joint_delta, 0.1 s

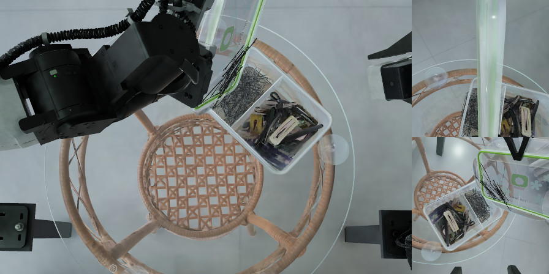R joints 31 72 92 -81 -30 -72, 175 -197 333, 11 65 -75, 91 24 34, 34. L joints -65 93 82 -33 -15 -32, 234 4 239, 53 -51 -67, -52 -83 22, 11. Camera -8 -6 854, 20 1 -98, 2 -100 -1

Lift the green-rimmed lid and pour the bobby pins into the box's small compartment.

R500500500500500500501 L515571621384516570489
